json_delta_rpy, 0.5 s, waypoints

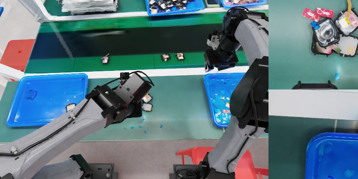R 395 -287 113, 6 -1 -100, 9 -100 1, 51. L 223 48 120, 36 -8 -93, 2 -100 9, 37. Camera -3 0 702, 46 5 -89, 2 -100 -5

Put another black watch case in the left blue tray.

{"right": {"position": {"x": -0.9, "y": 0.3, "z": -2.0}, "rotation": {"roll": 0.1, "pitch": 0.5, "yaw": 0.0}}, "left": {"position": {"x": -1.3, "y": -0.7, "z": 14.2}, "rotation": {"roll": -0.8, "pitch": -1.0, "yaw": 0.3}, "grip": 0.34}}
